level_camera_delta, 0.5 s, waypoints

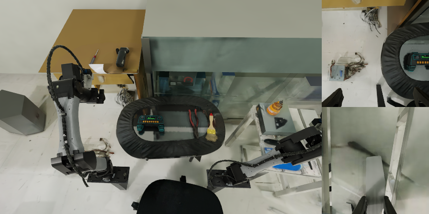R 705 826 300, -3 97 23, 100 3 2, 24. L -322 665 477, 2 88 47, 100 -1 -2, 93. Camera 977, -1 84 54, 100 2 0

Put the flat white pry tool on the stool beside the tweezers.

R497500498500500498497 L500500500500500500501
